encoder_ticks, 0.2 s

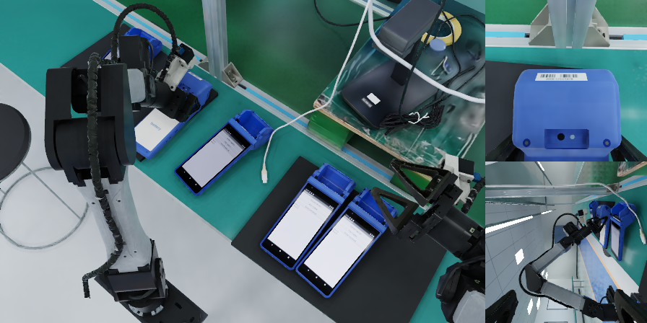R joints 11 102 48 54 -74 91, 350 2 230, 9 100 0, -1 0 -100, 93. L joints 43 111 62 -10 25 35, 367 478 36, 63 1 -78, 2 -100 0, 82. Camera -9 7 811, 37 29 -88, 62 -79 0
2170,3204,2596,2659,1210,3085,93,2539,3315,2752,1939,2336,2449,82

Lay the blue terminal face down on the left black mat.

2170,3204,2596,2659,1210,3085,93,2545,3306,2760,1889,2354,2460,93
